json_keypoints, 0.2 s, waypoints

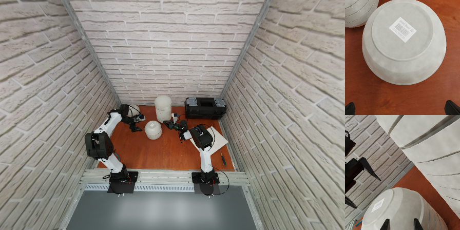R 412 17 145, 39 92 4, 72 -28 -63, 23. L 361 224 160, 17 -55 -82, -96 -26 -3, 93. Camera -112 -50 877, 64 0 -77, 1 -100 1
{"right": {"points": [365.2, -93.5, 140.4, 396.8, 22.7, 159.1, 427.8, 10.7, 131.8]}, "left": {"points": [339.9, 289.6, 258.7, 306.3, 209.4, 158.7, 415.1, 238.9, 162.0]}}

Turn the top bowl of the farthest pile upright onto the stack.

{"right": {"points": [364.4, -93.3, 140.4, 395.6, 23.0, 159.8, 427.2, 10.9, 132.0]}, "left": {"points": [337.3, 289.8, 255.3, 298.6, 209.1, 157.3, 408.2, 238.2, 155.6]}}
